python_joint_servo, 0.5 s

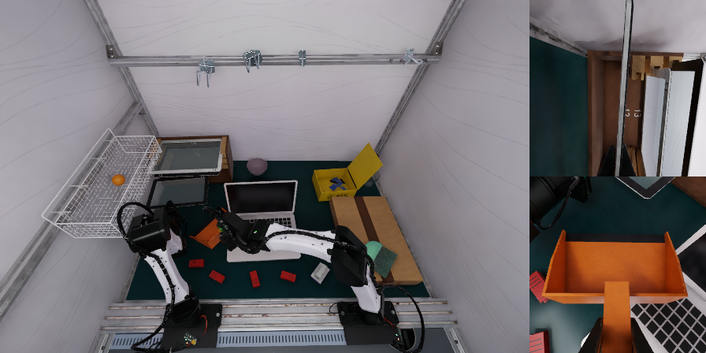R joints 67 120 98 -27 13 13, 250 198 135, 47 51 -72, 76 -65 3, 21. L joints 23 121 30 86 3 -92, 424 479 84, 94 34 -6, 6 2 100, 5. Camera -134 52 890, 66 0 -75, -1 -100 0
right.servo_j([1.167, 2.094, 1.713, -0.464, 0.235, 0.235])
right.gripper.move(0.021)
left.servo_j([0.393, 2.105, 0.529, 1.503, 0.048, -1.609])
left.gripper.move(0.005)

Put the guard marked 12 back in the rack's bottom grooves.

right.servo_j([1.201, 1.801, 1.456, -0.559, 0.233, 0.248])
right.gripper.move(0.000)
left.servo_j([0.362, 1.998, 0.500, 1.439, 0.068, -1.626])
left.gripper.move(0.000)
